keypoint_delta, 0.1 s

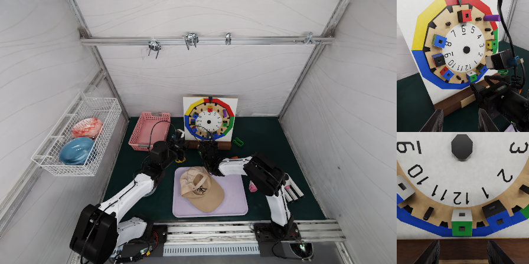R 60 760 572, 4 24 97, 100 2 -5, 53. L -65 640 473, 52 23 82, 84 3 -54, 36. Camera 881, 0 77 64, 100 0 0

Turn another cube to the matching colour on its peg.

R498501506517500498480500500 L500500500496500502504500498
